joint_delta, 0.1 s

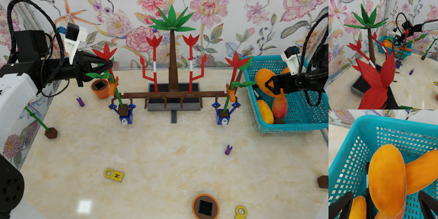R joints -14 123 100 -28 -22 -23, 557 -382 122, 67 22 -71, 30 -96 -2, 93. L joints 7 103 93 -27 73 26, 447 199 318, 36 -91 -18, -91 -39 15, 9. Camera -2 -1 710, 59 7 -80, 4 -100 -5

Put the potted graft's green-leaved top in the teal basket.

R496479479512469490460 L500512585414519494491
